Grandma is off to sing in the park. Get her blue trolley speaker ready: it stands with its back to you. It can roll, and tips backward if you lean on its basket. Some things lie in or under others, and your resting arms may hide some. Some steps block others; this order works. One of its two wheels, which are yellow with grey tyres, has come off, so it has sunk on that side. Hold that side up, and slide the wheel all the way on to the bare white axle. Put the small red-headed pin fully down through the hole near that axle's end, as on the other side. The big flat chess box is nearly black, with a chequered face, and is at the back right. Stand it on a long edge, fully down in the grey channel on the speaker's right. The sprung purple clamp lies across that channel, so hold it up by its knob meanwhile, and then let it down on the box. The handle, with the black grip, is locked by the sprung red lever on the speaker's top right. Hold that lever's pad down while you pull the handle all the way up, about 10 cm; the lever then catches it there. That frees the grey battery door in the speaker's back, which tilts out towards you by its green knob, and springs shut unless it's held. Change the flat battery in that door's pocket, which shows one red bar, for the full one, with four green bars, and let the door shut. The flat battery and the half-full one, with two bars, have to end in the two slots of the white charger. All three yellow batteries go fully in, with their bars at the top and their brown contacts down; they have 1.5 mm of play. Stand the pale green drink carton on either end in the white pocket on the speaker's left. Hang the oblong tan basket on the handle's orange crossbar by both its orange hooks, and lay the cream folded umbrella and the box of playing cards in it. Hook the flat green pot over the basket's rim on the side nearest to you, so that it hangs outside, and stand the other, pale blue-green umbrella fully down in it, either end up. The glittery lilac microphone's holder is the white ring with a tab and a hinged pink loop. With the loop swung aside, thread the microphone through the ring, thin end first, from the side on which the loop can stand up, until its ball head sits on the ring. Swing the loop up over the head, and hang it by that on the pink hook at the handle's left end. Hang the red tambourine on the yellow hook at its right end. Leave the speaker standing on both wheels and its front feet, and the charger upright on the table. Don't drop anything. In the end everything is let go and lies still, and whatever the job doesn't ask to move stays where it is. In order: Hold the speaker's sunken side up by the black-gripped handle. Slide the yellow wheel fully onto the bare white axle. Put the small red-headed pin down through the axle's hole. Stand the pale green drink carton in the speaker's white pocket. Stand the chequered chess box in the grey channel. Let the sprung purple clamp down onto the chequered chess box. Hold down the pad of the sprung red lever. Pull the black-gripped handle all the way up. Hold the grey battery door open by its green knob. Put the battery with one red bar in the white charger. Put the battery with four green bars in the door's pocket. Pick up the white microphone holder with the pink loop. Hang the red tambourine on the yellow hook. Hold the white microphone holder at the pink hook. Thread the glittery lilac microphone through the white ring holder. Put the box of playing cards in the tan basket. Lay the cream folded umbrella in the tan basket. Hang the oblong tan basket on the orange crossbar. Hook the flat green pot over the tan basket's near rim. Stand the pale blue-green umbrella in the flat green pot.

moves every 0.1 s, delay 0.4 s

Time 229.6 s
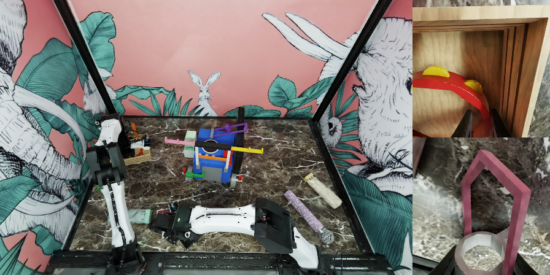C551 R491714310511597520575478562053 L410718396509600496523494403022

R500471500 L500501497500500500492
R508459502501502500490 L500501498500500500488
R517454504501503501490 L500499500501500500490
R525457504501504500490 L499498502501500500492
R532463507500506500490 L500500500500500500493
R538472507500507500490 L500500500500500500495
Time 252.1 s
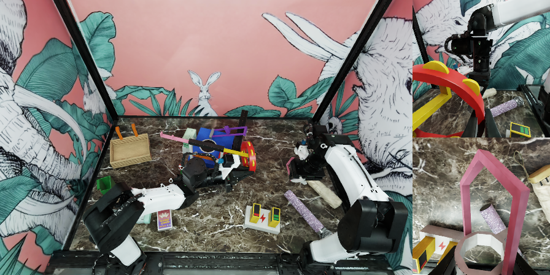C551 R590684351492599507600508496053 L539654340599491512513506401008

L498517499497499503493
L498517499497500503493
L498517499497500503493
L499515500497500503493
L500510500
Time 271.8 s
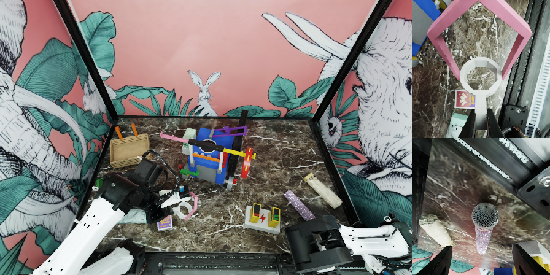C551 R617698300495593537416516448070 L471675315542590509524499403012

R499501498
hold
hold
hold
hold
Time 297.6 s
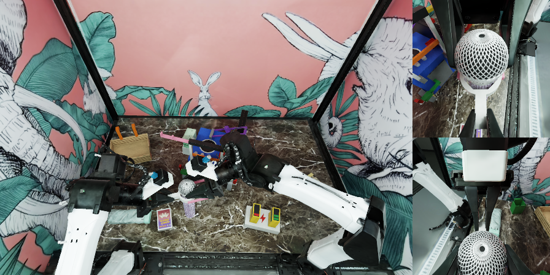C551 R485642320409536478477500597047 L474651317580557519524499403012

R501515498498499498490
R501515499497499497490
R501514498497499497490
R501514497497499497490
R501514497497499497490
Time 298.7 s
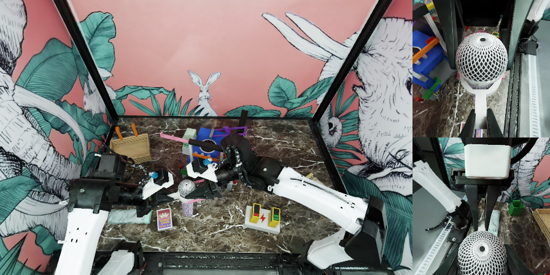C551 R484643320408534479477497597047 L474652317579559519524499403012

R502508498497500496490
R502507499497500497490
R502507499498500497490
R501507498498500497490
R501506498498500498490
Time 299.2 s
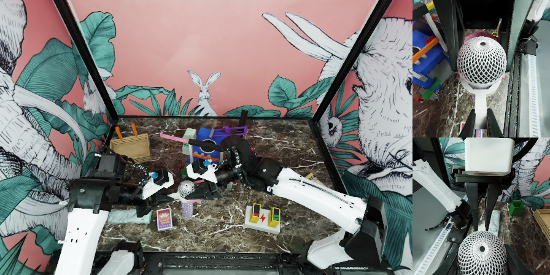C551 R484644320408534479476497597047 L474652317579558519524499403012

R501506499498500498490
R501506500
R501505500
R501505500
R501505499
R501505499
R501505499
R501505499
R501505499
R501505499
R501502499498500498525
R500500500498500498525
R500499500498500498522
R496492504 L501500497
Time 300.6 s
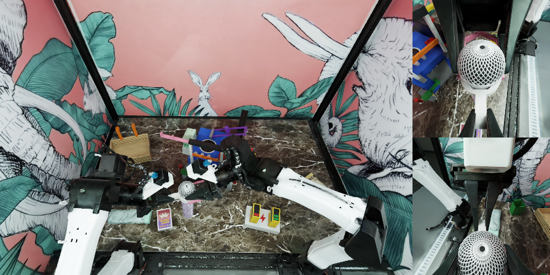C551 R484645320409535478476498597048 L474652317580558519524499403011

R508483508502501503500 L501499497
R520475512503501503500 L501499497
R518475510503500504500 L501499498
R525472509504502503500 L502499497
R528466508507501505500 L502499496
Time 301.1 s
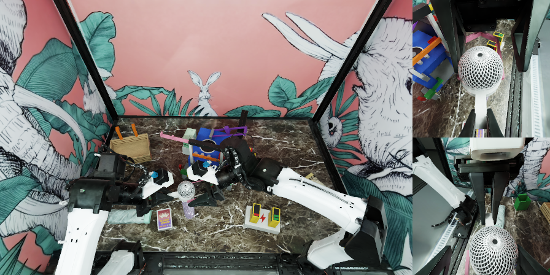C551 R486647319411538476475503597071 L474652317578559520525500403011

R530462508508502506500 L502499496
R534468508508504505500 L502500496
R536478503507506502500 L502500496
R539487502506507499500 L501500496
R528492502506506499500 L501501497
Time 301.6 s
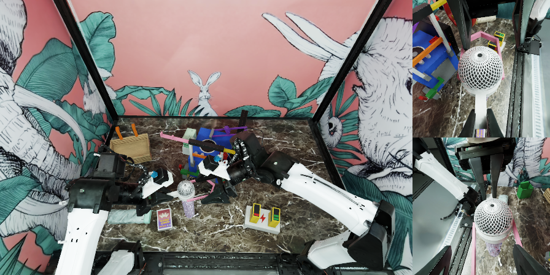C551 R498645322413543476479513597071 L473652318578558521525501403011

R527498503505506497500 L496496505498497500490
R529504505504508495500 L492491513499494500490
R536507506504510493500 L489486520499492499490
R528502508507508496500 L491489516500494500490
R527504509507508495500 L487488520498492499490
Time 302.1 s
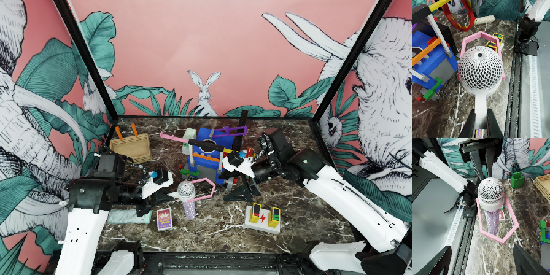C551 R513643320414547482488516598071 L474652317579558520525499403011

R528509512507509493500 L483486525497490499490
R534513515506511490500 L478481531497487499490
R536514517506511489500 L476480532498487498490
R536515518506510489500 L475482531498488498490
R535517519506510488500 L474483530498488497490
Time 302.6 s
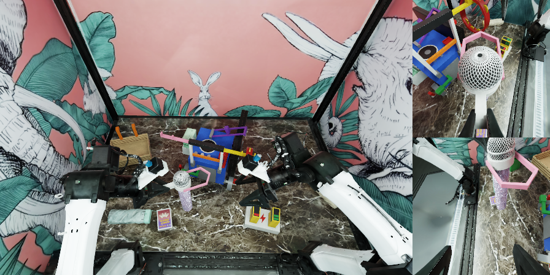C551 R528649319418557488503525597071 L468645327576557530539497408011

R536518521506509488500 L474485530500490498490
R537518523506509487500 L472487530501490499490
R538519526506509487500 L471489531502491500490
R526514522507505490500 L480493521501494500490
R526516523506504489500 L481498519501495501490
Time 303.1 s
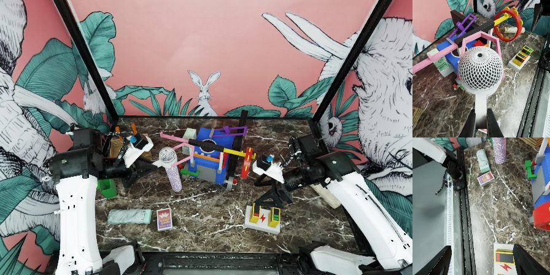C551 R542656322426567496520529594071 L458638339571556542553496415011

R530517525506505488500 L479501520500496502490
R537521529505507487500 L473502525501495503490
R531517527505505489500 L478503521500496503490
R531517526505504488500 L483505515500497503490
R534518526505504487500 L487504511500497504490
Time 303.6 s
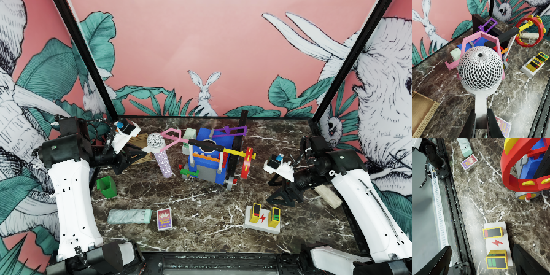C551 R555663327435576502536529589071 L449635349567556550561497421011

R540520529505506486500 L485504511500497504490
R534516526505504488500 L486505510500497504490
R534517525505504487500 L487509509500497504490
R537518526505504487500 L489511507500498504490
R544521528504505485500 L490514507499498504490
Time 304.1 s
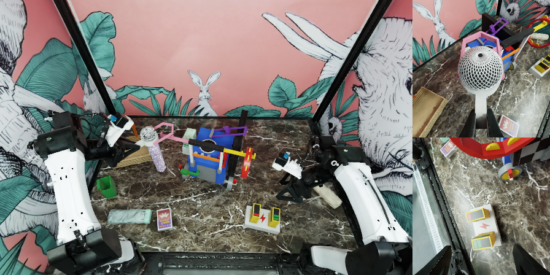C551 R567670333444583504548529583071 L444635354565556552564497423011

R537518527505503487500 L491515505498498504490
R538518528505503486500 L492513504498498503490
R541518529506503485500 L492511504498498503490
R548520531505505484500 L492510503498498503490
R541516529506503486500 L492510503498498503490
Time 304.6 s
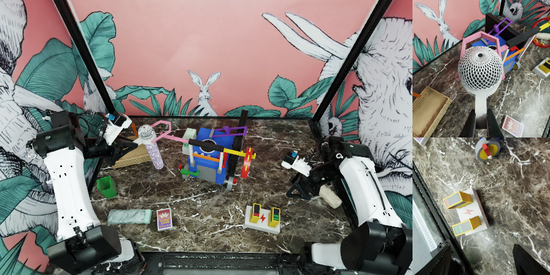C551 R579676336453588503557528577071 L443636355564556553564498423011

R542515530507502485500 L493510503498498503490
R545515532507503483500 L494509503498498503490
R551517534506504482500 L496507502498499502490
R544513532506503484500 L497504501
R546512532506503483500 L499502501
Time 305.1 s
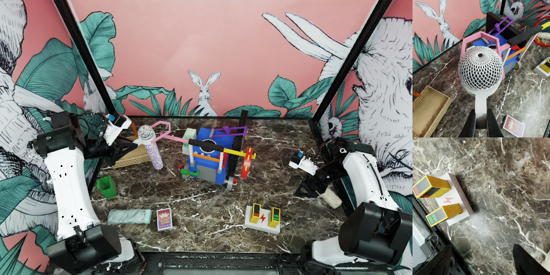C551 R590683340462592501565526571071 L442638356563557553565499424012

R548513533506503482500
R554516534505504481500
R547513531505503483500
R548513529505504483500
R548512528505504483500
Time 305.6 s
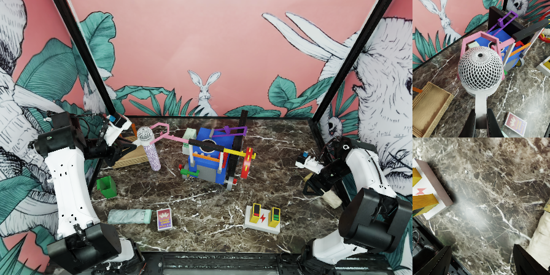C551 R601689344472596500572521567071 L441639356561559553566499425012

R549513528505504483500
R547512527504504483500
R540507526505503485500
R536505525506502486500
R533504523506503487500
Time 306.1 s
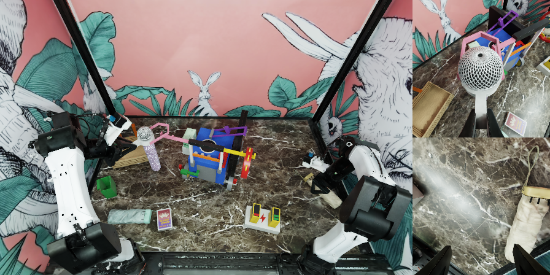C551 R614696347483598496577516562071 L441639356561559553566499425012

R531504521505503488500
R530503521505503489500
R529502521505502489500
R529502521506502489500
R528502521506502489500
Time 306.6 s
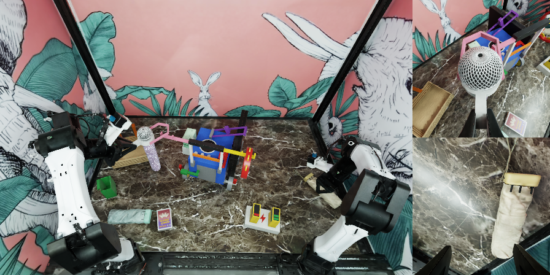C551 R620700349490599494580512559071 L441639356561559553566499425012

R527502520506502489500
R524501520506502490500
R522499520506501491500
R521499520506501492500
R520499519506501492500
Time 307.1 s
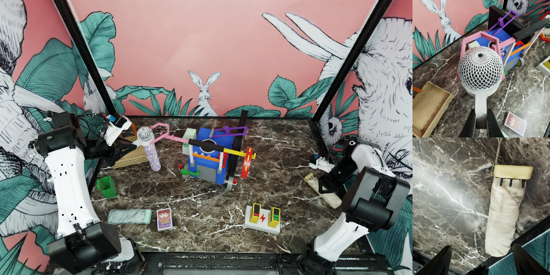C551 R624701349493600493581509558071 L441639356561559553566499425012

R519498518506501492500
R519498518506501492500
R516498517505501493500
R512500512504501495500
R507500507502501497500
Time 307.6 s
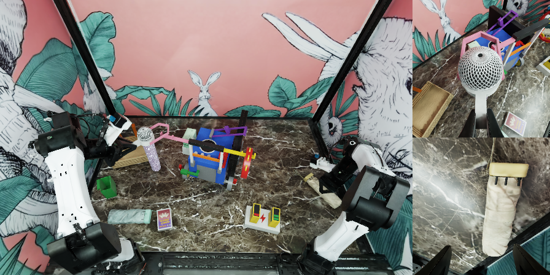C551 R625701350494600494581508558071 L441639356562559553566499425012

R503500503
hold
hold
hold
hold
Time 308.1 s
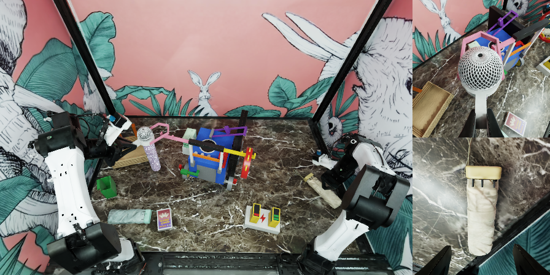C551 R630701354501600498582500557071 L441639356561559553566499425012

L499506500501500500490
L499512500502500500490
R498500499 L499518500503500499490
R498500499 L499519499504500499490
R498500499 L499515499505500500490
R498500499 L499512500506501501490
R498500499 L499512503506503501490
R498500499 L498514505505505501490
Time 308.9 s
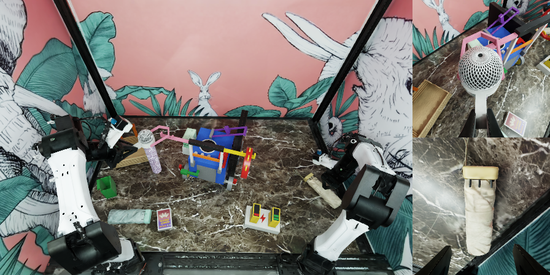C551 R630701354501600498582500557071 L440645356562559551566496425012

R499500499 L498516506505507501490
L498519508503508500490
L499523509502509500490
L501523509501509500490
L503521507501508500490
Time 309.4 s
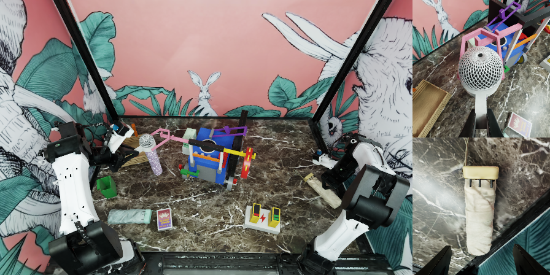C551 R630701354501600498582500557071 L440650357564557551563500422012

L505518506502508500490
L506516504501507500490
L506512502501506499490
L506511501500505499490
L507511501500505499490
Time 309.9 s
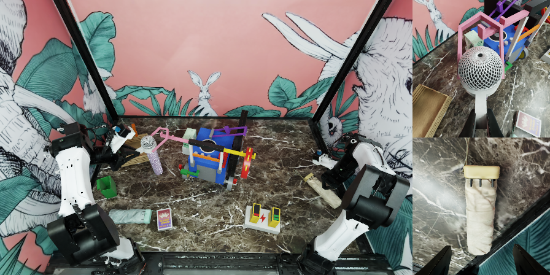C551 R630701354501600498582501557071 L439656361567557546556501417012

L508512502500505499490
L507513503500505498490
L506512502499504498490
L505510500499503498490
L504508498499503498490
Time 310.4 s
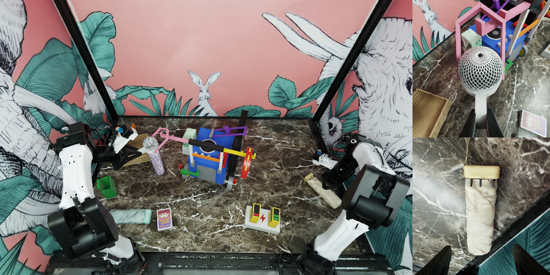C551 R630701354501600498582501557071 L440659363569557544552502415011

L504507497
L504506497
L504506497
L503505498
L503504498
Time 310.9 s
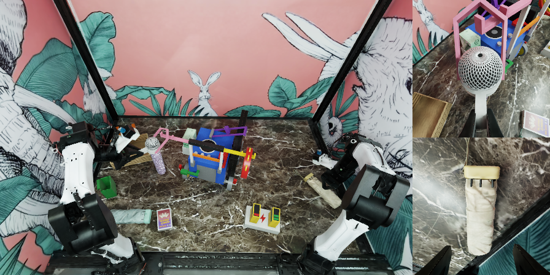C551 R630701354501600498582501557071 L441660364570557543550502414011

L502502499
hold
hold
hold
L504503503500502500490
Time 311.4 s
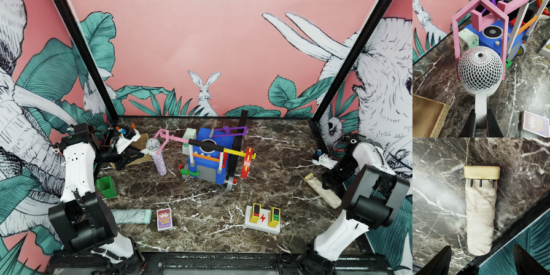C551 R630701354501600498582501557071 L441662363572556541549501413011

L507507506500505500490
L510510509499507500490
L510510510500507501490
L509507510501507502490
L509503511503507502490
L509502512503507502490
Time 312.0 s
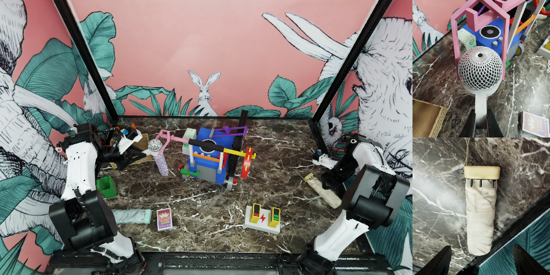C551 R630701354501600498582501557071 L444664364574556537545499411011

L509502511503506502490
L506500508503504502490
L504498507503503502490
L504499507503503502490
L505499507502503502490
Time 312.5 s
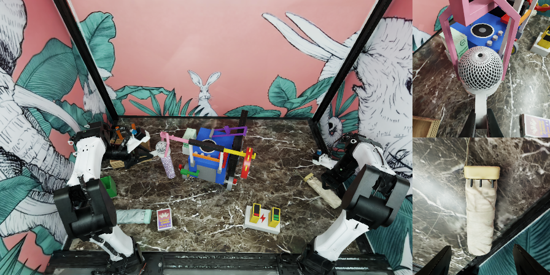C551 R630701354501600498582501557071 L449668367578556528536497407011

L505500507502503502490
L505500506502503502490
L505500506501503502490
L503500505501503503490
L501500504501502503490
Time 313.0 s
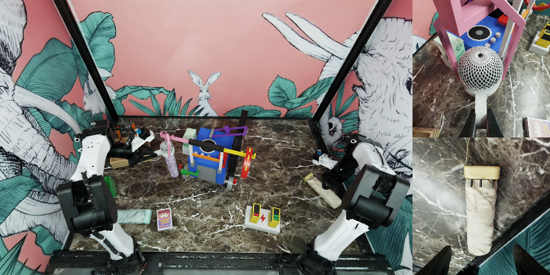C551 R630701354501600498582501557071 L452669369579555525531499405011

L498500503
L497500502
L497500502
L497500502
L498500501
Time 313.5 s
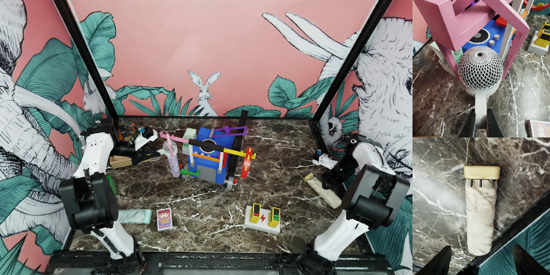C551 R630701354501600498582501557071 L454669370580555524529499404011

L498500501
hold
hold
hold
hold
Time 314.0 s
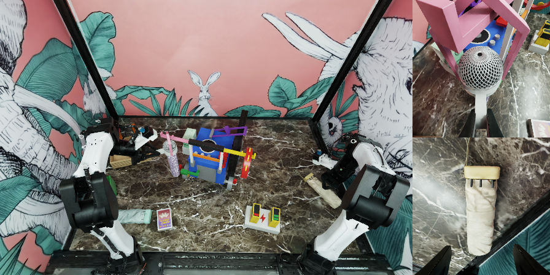C551 R630701354501600498582501557071 L454669370580555524528500404011

hold
L499501500500499500540
L499501500500499501540
L499501500500499501540
L499501499499499500540
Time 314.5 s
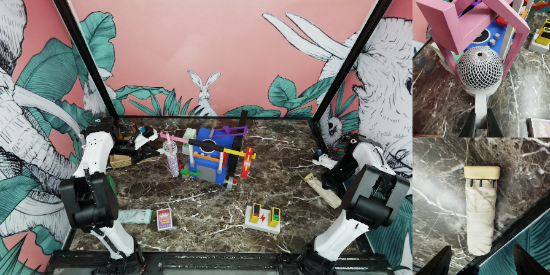C551 R630701354501600498582501557071 L454669370579556523528501404011

L499500499499500500539
L500500499500500500520
hold
hold
hold
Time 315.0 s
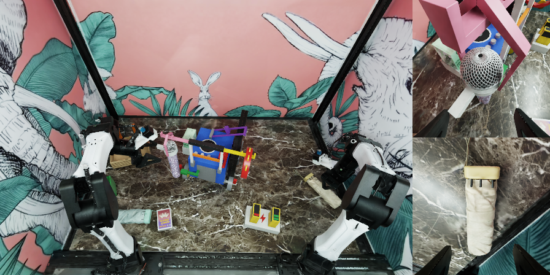C551 R630701354501600498582501557071 L454669370579556524528501404092

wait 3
L489492495
L477485492
L471485483499500504500
L470493475497501508500
L486514465493503512500
L498525462492504516500
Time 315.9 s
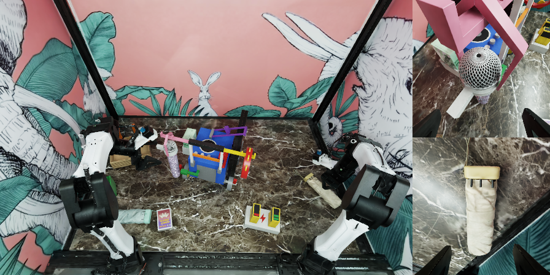C551 R630701354501600498582501557071 L450666369578557525529502404094

L504526464494504516500
L505528468495503518500
L504532472496502519500
L503531476496501518500
L503532478496501519500
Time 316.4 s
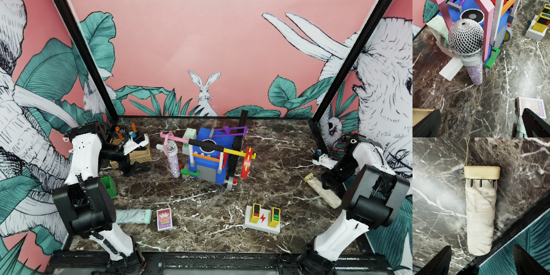C551 R630701354501600498582501557071 L445670358571568520529499404094

L503532479496501520500
L503530481496500518500
L503531480497500519500
L503532480497499520500
L503529482497499518500
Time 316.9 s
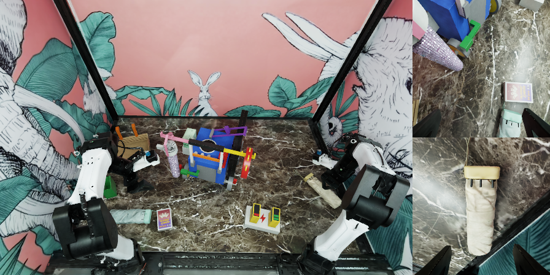C551 R630701354501600498582501557071 L449683345553584511523498403094

L502529483498499519500
L501530483498498520500
L501527484498498518500
L501526485499497518500
L500524488500497517500
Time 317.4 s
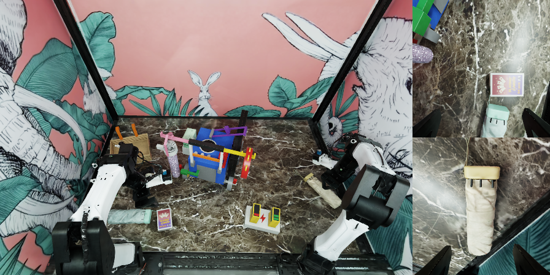C551 R630701354501600498582501557071 L453693336536593505520498402094

L502523487499497515500
L500519491500496513500
L498512497501496509500
L498510498501496508500
L499510498501497507500
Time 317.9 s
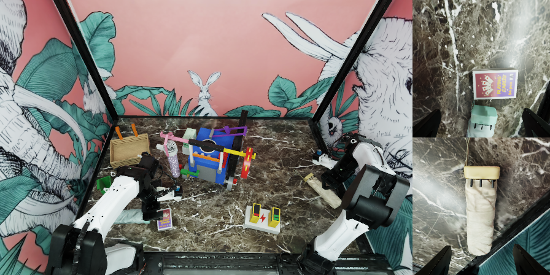C551 R630701354501600498582501557071 L456703327516599500516497401094

L500511495500498507500
L500511495500498507500
L499510496500498506500
L499510496499498506500
L499511496499499506500
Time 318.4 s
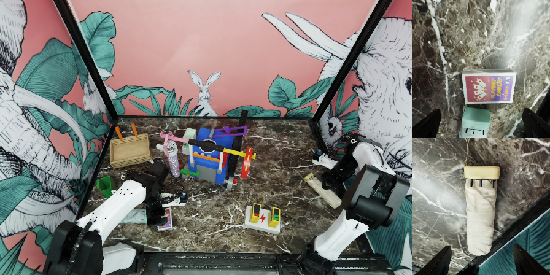C551 R630701354501600498582501557071 L457707324507600500517499402094

L499510496499499505500
L498508498499499504500
L498505499500498503500
L498505500
L498504500
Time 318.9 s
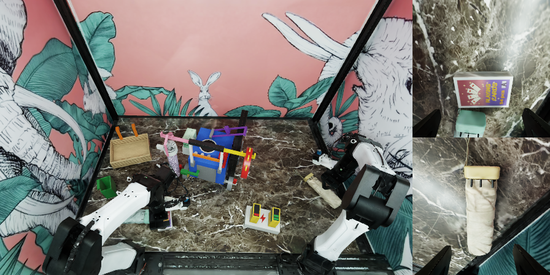C551 R630701354501600498582501557071 L457709322502600500517499401094

L498504500
L498504500
L498504500
L499503499
hold
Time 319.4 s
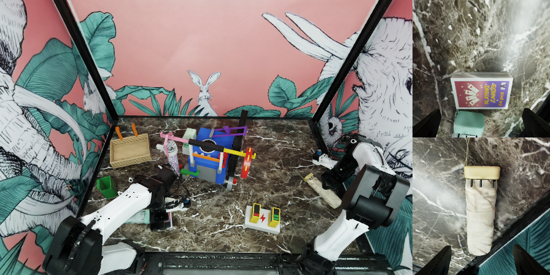C551 R630701354501600498582501557071 L457709322500600500519500402094

hold
hold
hold
L503505499
L506510498
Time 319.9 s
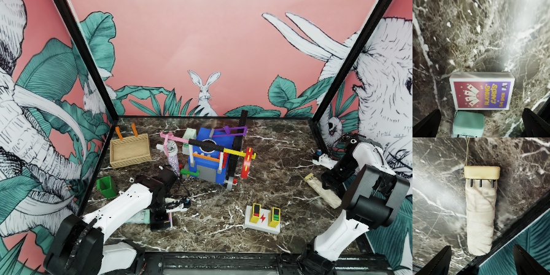C551 R630701354501600498582501557071 L457710322499600500519500402094

L505514498
L503513501
L502511503
L503506504
L502506504
L502506503
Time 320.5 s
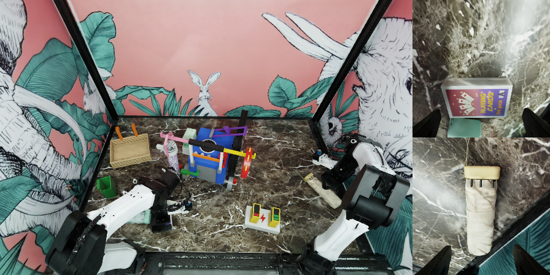C551 R630701354501600498582501557071 L458715321498600498518499402094

L501508502
L501509501
L501506502
L501503502
L501500503
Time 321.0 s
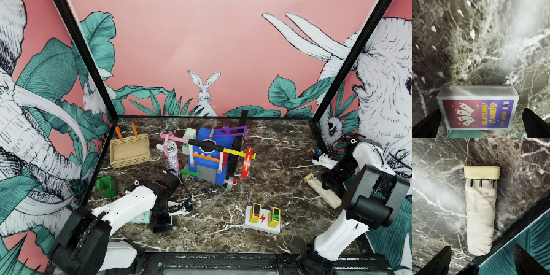C551 R630701354501600498582501557071 L458717321498600499519499402094

L501499502
hold
hold
L500499501500500500493
L500499501500500500493
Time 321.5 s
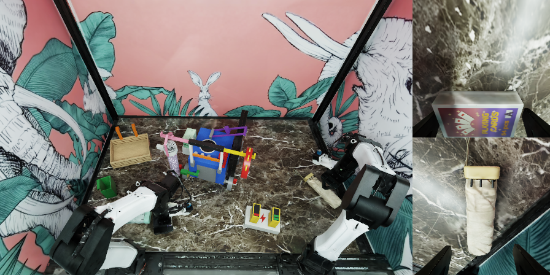C551 R630701354501600498582501557071 L458719322499600500519500402094

L500499501500500500486
L500499501500500500486
L500499500500500500486
L500499500500500500486
L501499500500500500493
L501499500500500500493
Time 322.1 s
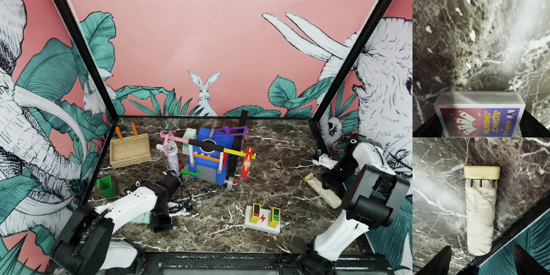C551 R630701354501600498582501557071 L458719322499600500519500402081

L500499500500500500493
L500499500
L500499500
L500500500
L500484500
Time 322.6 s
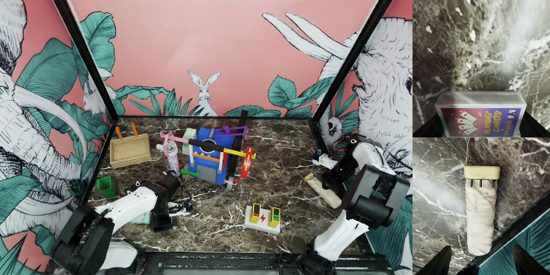C551 R630701354501600498582501557071 L458719322499600500519500402081

L500468500
L502454504501495497490
L502447506503490495490
L497456505502483493490
L492466504501477492490
L485476505500474493490
L483480508501473493490
L479482512503473494490
